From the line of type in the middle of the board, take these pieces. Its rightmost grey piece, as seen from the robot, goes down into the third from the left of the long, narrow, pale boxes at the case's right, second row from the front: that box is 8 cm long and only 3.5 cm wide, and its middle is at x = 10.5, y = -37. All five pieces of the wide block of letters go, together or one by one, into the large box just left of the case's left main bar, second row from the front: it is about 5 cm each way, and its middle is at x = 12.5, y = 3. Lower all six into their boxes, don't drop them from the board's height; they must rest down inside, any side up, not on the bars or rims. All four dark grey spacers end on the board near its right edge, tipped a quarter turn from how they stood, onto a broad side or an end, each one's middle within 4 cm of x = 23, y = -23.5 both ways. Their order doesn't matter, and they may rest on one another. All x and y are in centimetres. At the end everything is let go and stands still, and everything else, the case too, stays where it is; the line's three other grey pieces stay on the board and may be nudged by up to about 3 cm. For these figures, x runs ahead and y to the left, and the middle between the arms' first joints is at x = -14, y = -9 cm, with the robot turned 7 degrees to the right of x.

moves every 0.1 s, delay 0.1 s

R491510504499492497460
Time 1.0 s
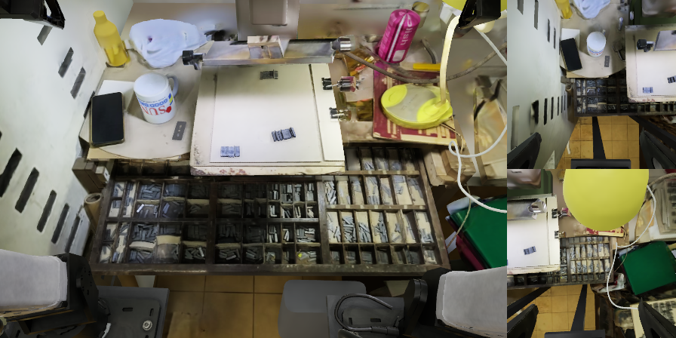C557 R570560337504588548600499493092 L431561342502588547600500496092

R481520507498485495460
R474527509498478493465
R472526509499476491482
R472524508499475490492
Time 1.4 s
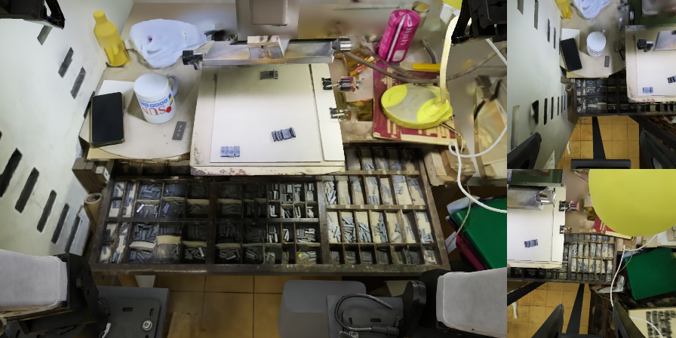C557 R564568341500589545600496508039 L431561342502588547600500496092

R473523507499474490500
R474524508500474490500
R474526509499474490500
R473527509498474490500
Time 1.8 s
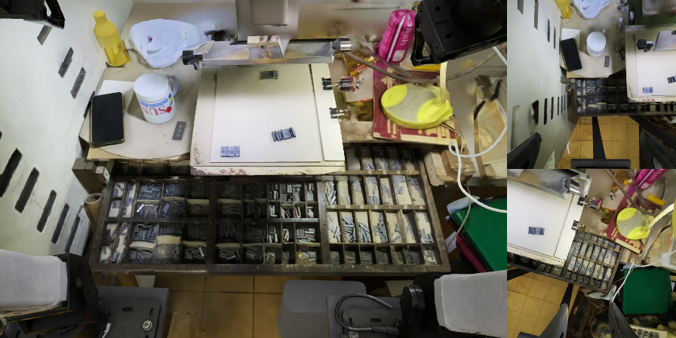C557 R555577344496590543594489533036 L431561342502588547600500496092

R473529510498474489500
R473530510498473489500
R473530509497473490500
R473530510498473490500
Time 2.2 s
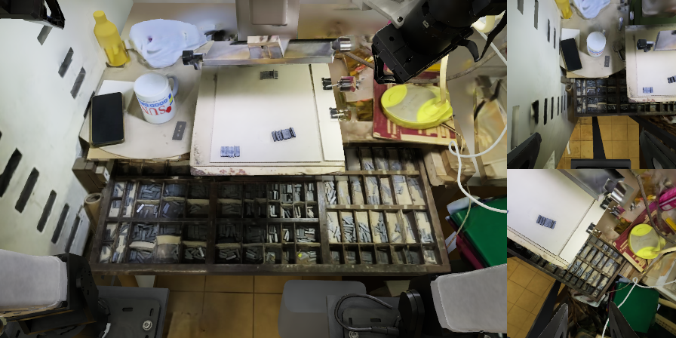C557 R546586347493592539580482557035 L431561342502588547600500496092

R473531510498473490500
R473531509497473490500
R473531509497473490500
R473531510498473490500
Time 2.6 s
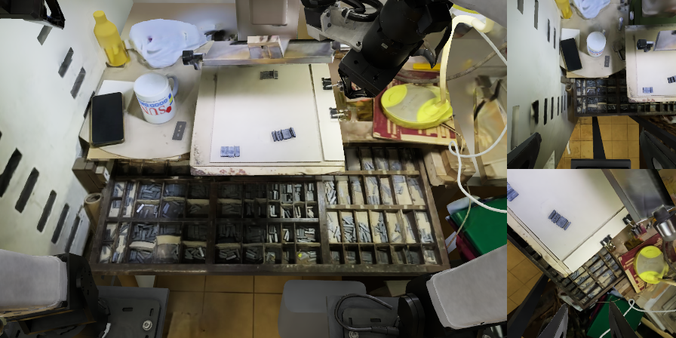C557 R537597351491594533560478577035 L431561342502588547600500496092

R473531510498473490500
R473531509498473490500
R474532509498473490500
R475532511498473490500
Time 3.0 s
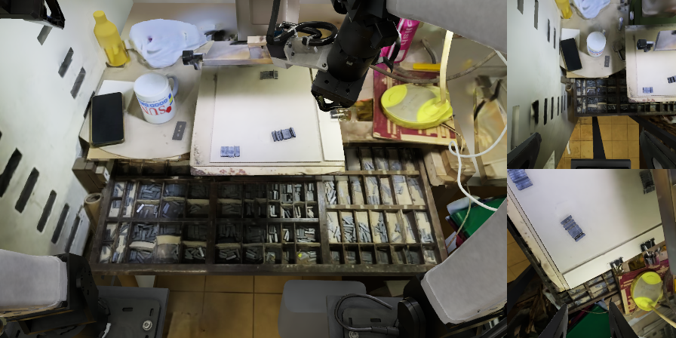C557 R528607355491596528535477591035 L431561342502588547600500496092

R476531512498472490500
R483518510500480494500
R484512513502481495500
R484509516504482496500
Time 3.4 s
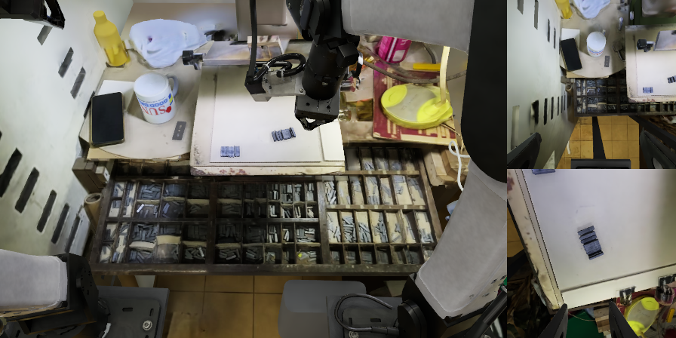C557 R523619355494598519512482598035 L431561342502588547600500496092

R483513516503482496500
R488509511502486497500
R490504512502488497500
R489502514503489498500
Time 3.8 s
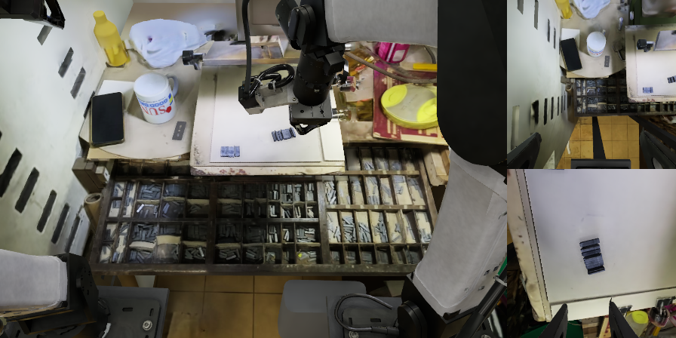C557 R521625357495598517497482598035 L431561342502588547600500496092

R489504513503489498500
R490505511502490498500
R490503511503491499500
R490502512503491499500
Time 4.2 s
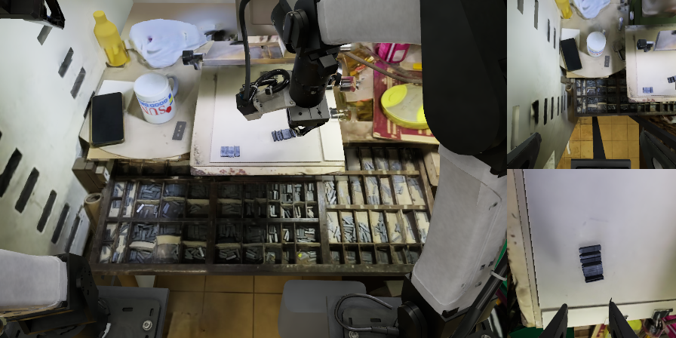C557 R520628359496599516489483598035 L431561342502588547600500496092

R490502511503492499500
R490502511502492499500
R491500510503494499500
R492497510503495500500
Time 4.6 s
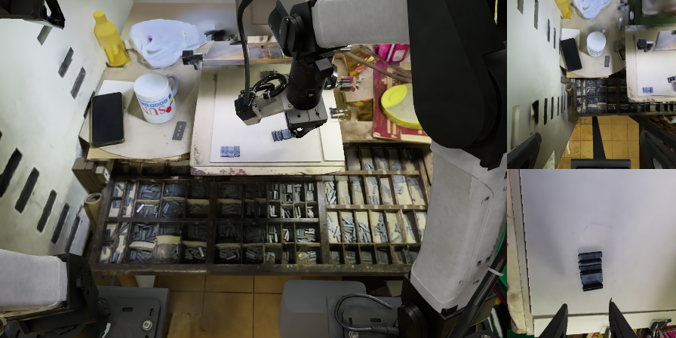C557 R519630360496599515483484597035 L431561342502588547600500496092

R492495509503496500500
R492495508503497500500
R493495508503498500500
R493495508503498500500
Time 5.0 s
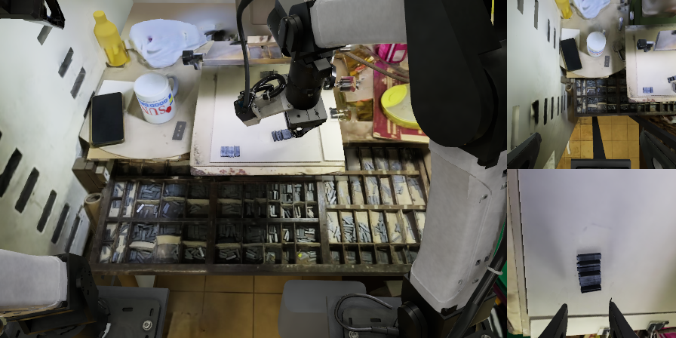C557 R519630360496599516481484597035 L431561342502588547600500496092

R494496506
R496498504
R498500502
hold
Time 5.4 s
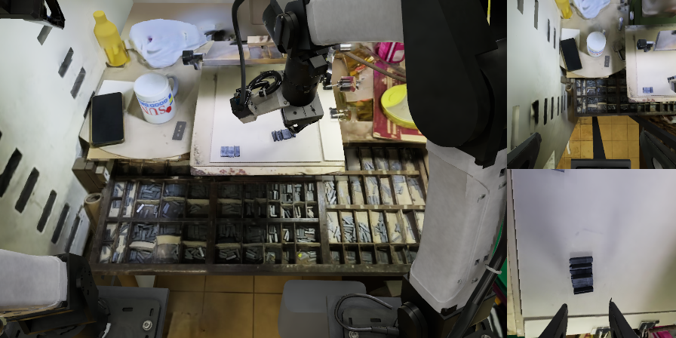C557 R517629362496598518479482596035 L431561342502588547600500496092

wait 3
R500504500499500500500
R501508499498500500500
R501510498
R501510498497500499500
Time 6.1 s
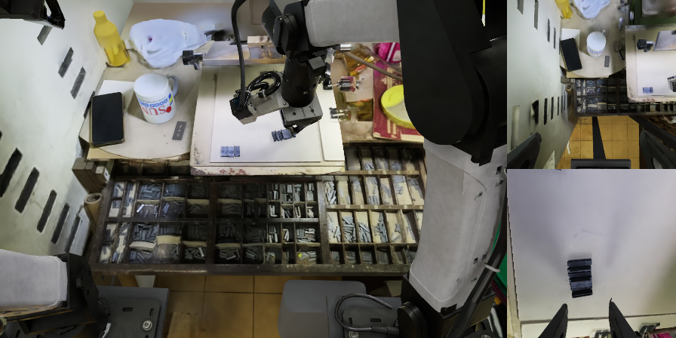C557 R517631362496598518479482596035 L431561342502588547600500496092

R502510497497500499500
R502511497497500499500
R503510497497500499500
R502507497
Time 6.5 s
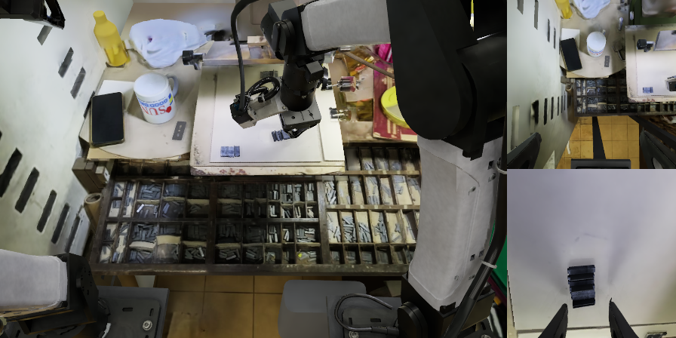C557 R517634362497599515479484596035 L431561342502588547600500496092

R502505498
R502502499
R502501499
R502501499
R502501499
R502501499
R501501499
R501501499
R502501499
R501501499
hold
R500501499499500500495
R501501499499500500495
